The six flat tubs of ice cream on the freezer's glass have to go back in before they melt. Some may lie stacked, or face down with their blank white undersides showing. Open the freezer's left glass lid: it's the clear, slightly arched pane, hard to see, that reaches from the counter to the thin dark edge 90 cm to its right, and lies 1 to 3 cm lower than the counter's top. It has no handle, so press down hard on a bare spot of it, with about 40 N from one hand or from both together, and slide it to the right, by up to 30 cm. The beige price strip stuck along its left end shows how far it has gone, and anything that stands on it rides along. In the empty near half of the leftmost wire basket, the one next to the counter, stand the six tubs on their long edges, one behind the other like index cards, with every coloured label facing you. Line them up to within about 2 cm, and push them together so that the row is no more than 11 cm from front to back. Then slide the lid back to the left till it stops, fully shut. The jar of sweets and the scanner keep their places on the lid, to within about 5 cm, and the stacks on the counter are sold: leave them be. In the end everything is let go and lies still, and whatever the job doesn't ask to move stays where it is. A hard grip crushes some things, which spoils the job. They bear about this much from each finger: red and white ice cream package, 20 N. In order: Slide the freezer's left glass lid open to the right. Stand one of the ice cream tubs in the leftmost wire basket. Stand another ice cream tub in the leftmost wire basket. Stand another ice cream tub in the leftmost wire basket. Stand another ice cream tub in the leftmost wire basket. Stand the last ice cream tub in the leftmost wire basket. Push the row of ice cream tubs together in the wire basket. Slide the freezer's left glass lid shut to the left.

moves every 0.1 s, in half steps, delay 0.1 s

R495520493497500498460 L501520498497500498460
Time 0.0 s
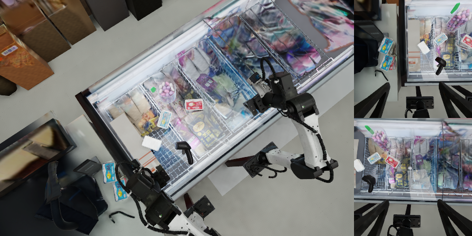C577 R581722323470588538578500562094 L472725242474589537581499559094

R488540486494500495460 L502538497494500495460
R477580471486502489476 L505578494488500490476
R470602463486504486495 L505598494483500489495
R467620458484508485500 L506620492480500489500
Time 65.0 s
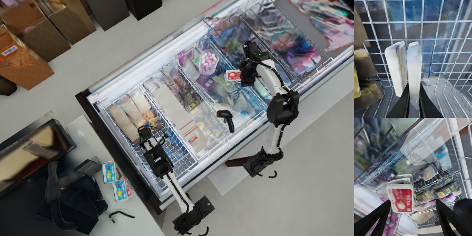C577 R589781370497600509505509401087 L463870283500600498560498420015

R496494530514500501500
R498494522509500502500
R500496513
R501498506
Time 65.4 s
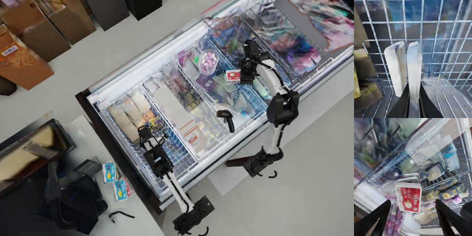C577 R588781373496599514505514401087 L463870283501600498560498420015

hold
hold
hold
hold
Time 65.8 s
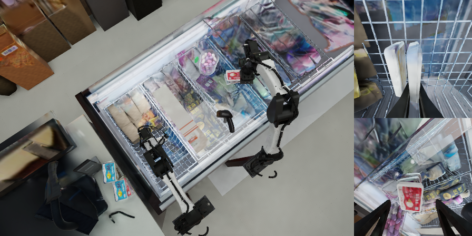C577 R588780374496599515505515401087 L463870283501600498560498420015

hold
R500504497
R500502497
R500502497
R500504497
R501504496
R501504496
R501506498493500499500
R500506500487500497500
R499510502481500495500
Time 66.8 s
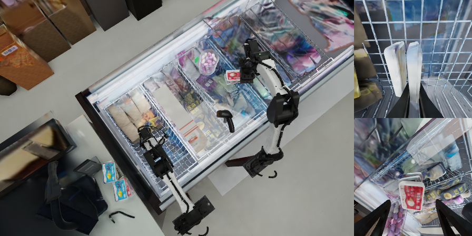C577 R588777376495598517505517402087 L463870283501600498560498420015

R501530493472500493500
R506546479463502491500
R510546472461502492500
R508548468468502492500
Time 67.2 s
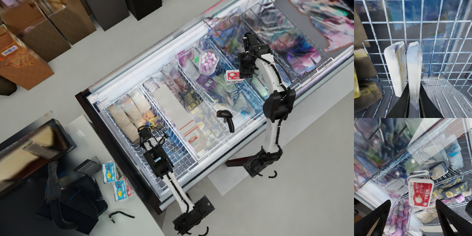C577 R587777380497599511506512401087 L463870283501600498560498420015

R508550465474502494500
R509544463478502495500
R508550468481502495500
R507556469481502495500
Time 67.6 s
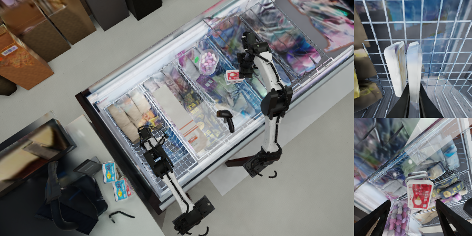C577 R587779379497600508506508400087 L463870283501600498560498420015

R507556472483502496500
R506552479485502496500
R505554484487502497500
R503552487490502497500
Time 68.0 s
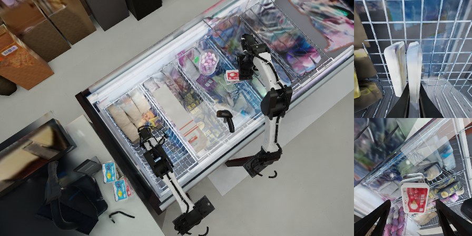C577 R587781377498600504506505400087 L463870283501600498560498420015

R503550487490502497500
R503546487490502497500
R503540490491502498500
R504540488490502497500
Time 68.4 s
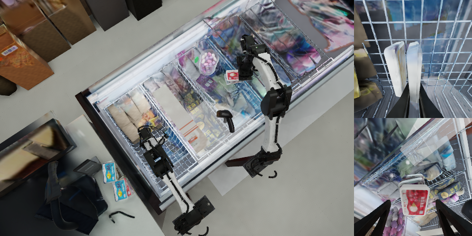C577 R587783377498600504506504400087 L463870283501600498560498420015

R504540488490502497500
R503534490491502498500
R503526493493502499500
R501514496
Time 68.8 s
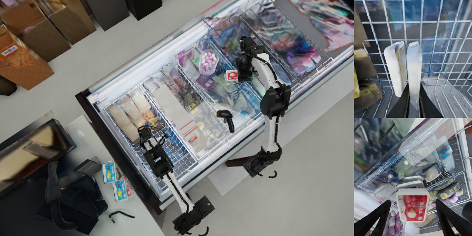C577 R588787376499600500506500400087 L463870283501600498560498420015

hold
hold
hold
R501494498 L499500502500500500514
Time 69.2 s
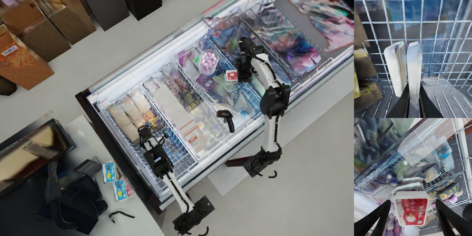C577 R588788376499600500506500400087 L463870283501600498560498420015

R498490499 L499498502500500500508
R498490499500500500478 L499500502
R498490499500500500479
R501490498500500500489 L477500487502494501500
